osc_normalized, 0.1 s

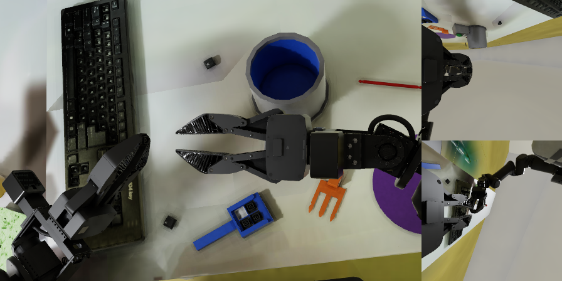R 340 -60 201, 21 98 -6, 92 -18 35, 19. L 356 10 183, 56 -76 32, -24 22 94, 15. Camera 117 -222 849, 31 18 -93, -9 -97 -22

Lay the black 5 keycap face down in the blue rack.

[0.036, 0.087, -0.006, 0.017, 0.011, -0.014, 0.59, 0.004, 0.000, 0.000, 0.015, -0.007, 0.002, 0.78]
